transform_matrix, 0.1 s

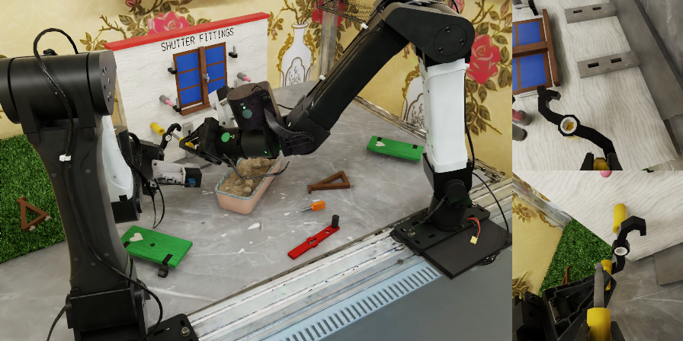R 315 88 138, 78 56 -29, 22 -68 -71, 14. L 370 137 102, 78 -59 -22, -8 24 -97, 11. Camera -355 291 545, 73 -39 -56, -47 -88 0
right matrix: 0.590 0.216 0.778 0.315 -0.486 -0.675 0.555 0.088 0.645 -0.705 -0.293 0.138; gripper: 0.014
left matrix: -0.620 -0.084 0.781 0.370 -0.772 0.244 -0.587 0.137 -0.141 -0.966 -0.216 0.102; gripper: 0.011

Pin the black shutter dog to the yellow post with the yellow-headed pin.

right matrix: 0.602 0.147 0.785 0.325 -0.504 -0.693 0.516 0.087 0.620 -0.706 -0.343 0.121; gripper: 0.000
left matrix: -0.634 -0.054 0.772 0.371 -0.756 0.255 -0.603 0.137 -0.165 -0.965 -0.202 0.103; gripper: 0.000
